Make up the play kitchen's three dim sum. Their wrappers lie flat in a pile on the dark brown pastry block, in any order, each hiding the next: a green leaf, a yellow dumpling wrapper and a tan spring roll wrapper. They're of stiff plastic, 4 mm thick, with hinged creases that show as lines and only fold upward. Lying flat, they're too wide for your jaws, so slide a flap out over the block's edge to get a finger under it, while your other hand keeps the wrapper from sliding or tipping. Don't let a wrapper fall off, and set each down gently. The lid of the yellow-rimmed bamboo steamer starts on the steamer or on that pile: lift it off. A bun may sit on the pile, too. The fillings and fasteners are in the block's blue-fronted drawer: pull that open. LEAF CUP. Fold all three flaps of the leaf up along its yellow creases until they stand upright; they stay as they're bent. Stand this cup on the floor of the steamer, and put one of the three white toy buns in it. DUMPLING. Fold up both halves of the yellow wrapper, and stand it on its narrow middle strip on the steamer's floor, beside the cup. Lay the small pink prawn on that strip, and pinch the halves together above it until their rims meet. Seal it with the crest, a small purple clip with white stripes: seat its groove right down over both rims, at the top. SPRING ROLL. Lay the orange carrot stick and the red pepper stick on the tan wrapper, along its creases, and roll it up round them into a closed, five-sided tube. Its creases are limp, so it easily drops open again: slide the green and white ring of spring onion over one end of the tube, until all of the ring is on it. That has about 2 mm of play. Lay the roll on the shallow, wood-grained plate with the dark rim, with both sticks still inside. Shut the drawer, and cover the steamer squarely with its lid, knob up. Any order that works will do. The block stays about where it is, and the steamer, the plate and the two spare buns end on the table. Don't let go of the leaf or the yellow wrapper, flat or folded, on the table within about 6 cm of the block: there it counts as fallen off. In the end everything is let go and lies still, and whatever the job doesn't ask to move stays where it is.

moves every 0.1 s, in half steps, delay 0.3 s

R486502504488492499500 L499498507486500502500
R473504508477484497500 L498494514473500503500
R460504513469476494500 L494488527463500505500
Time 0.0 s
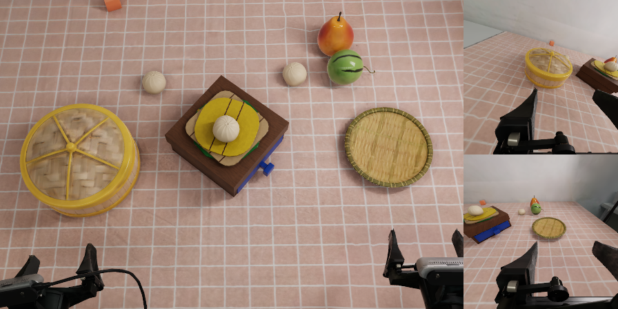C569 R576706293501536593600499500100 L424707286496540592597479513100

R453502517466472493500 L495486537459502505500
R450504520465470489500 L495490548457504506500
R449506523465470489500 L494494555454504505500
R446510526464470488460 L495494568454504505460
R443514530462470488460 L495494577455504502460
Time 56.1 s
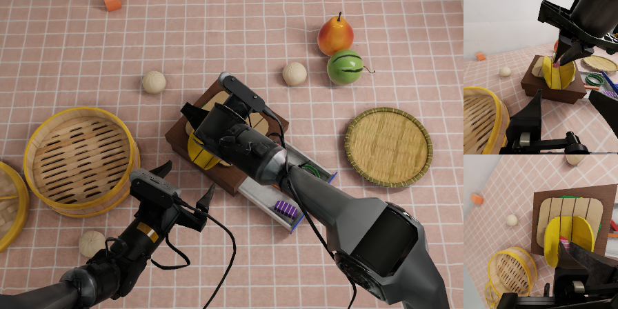C569 R488708341491591541578532447013 L478710321545537581587500451086

R503530497496502495500
R503524497497502497514
R504520498497502497507
R503520497497502497500
R505520496496504495500
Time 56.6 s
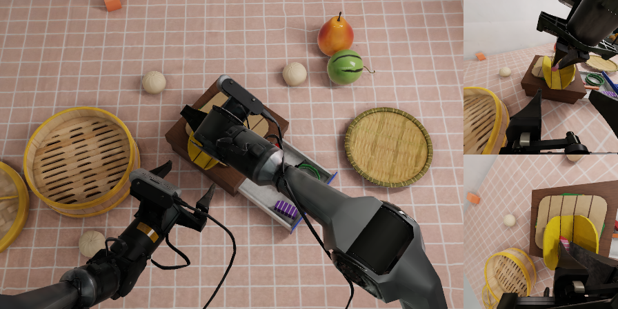C569 R488710341492591540579531446015 L478710321545537581587500451086

R505518496497504497500
R504514498
R504506498
hold
hold
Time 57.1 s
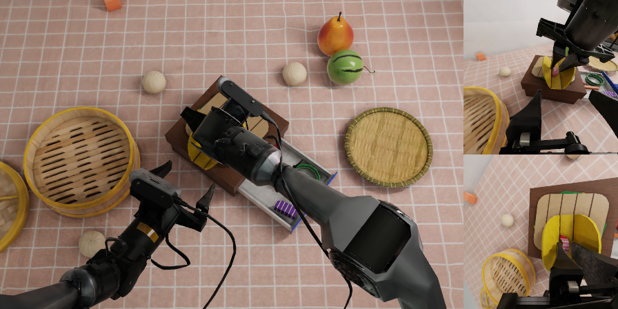C569 R488712341493592539578530445020 L478710321545537581587500451086

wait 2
R505472498502500504500
R508446494505500507500
R514430492504490509500
R517424490504482509500
R522448486501468506500
R526476484496460502500
R524492485495454502500
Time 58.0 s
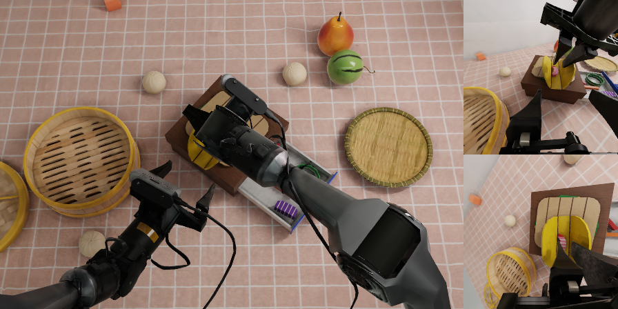C569 R489706340491591540579532447020 L478710321545537581587500451086

R521494484495452504500
R519490483499452507500
R519488483501452508500
R519486483503452512540
R519486483506452513540
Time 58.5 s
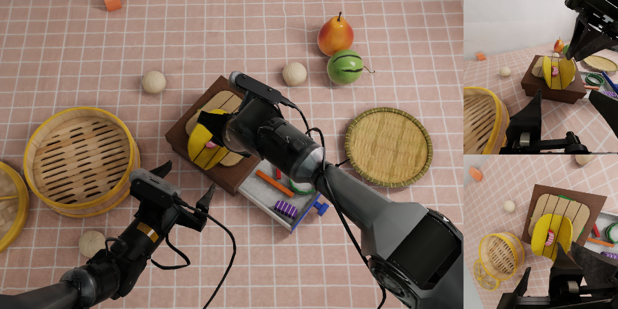C569 R496704336481593532590529469020 L478710321545537581587500451086

R521486484508454514540
R522484486512454517540
R524484489514456518532
R523482492517458519515
R523480492522462519500 L507472506499504503500
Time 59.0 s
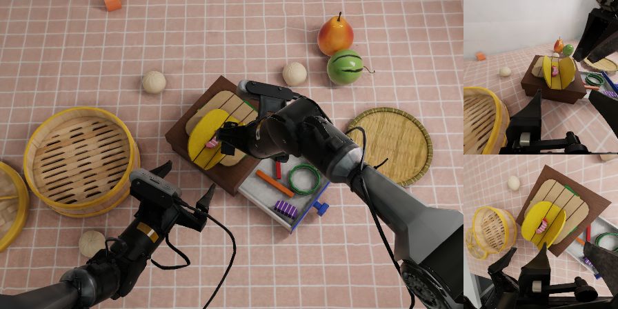C569 R502705332468592522594533500076 L478710321545537581587500451086

R524480494523464518500 L515444509498510505500
R513480501520476515500 L513450510500508504500
R514478502522478514500 L515450520495508509514
R518478501526478515500 L517450529489508514514
R526478499532476514500 L525458546478506519507
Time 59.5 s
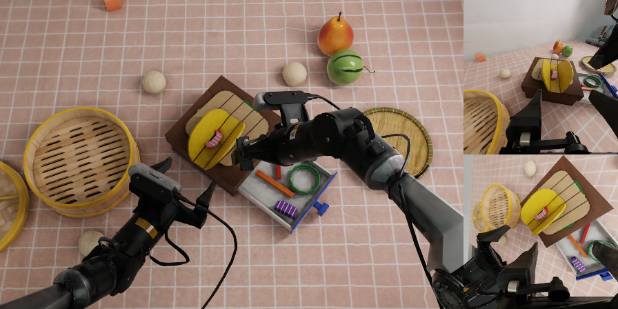C569 R508704328454587518587540529099 L479705322546539580587499450086

R527478501535476515500 L528474558470504520500
R529476502539478513500 L530492559463506525500
R529476502540480511500 L529510560458506529500
R529476502543482509500 L525520550457508530500
R530476504544484507500 L520522546457508532500
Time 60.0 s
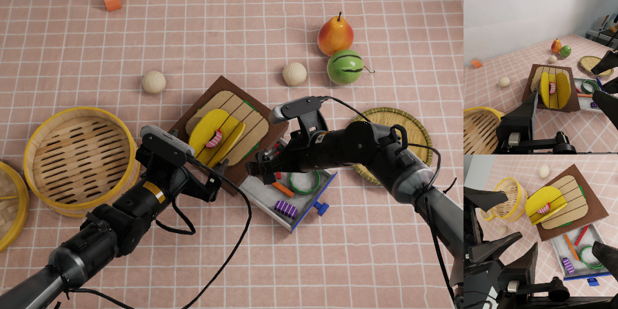C569 R513704326444580522577540550099 L484696330545552572584501446099

R533476505545486504500 L514526537460506529500
R533476505545488502500 L510526533462504523500
R523478507534494502500 L503522521474502516500
R521480508530496500500 L498516510487502510500
R521480508529498500500 L495510504495500504500
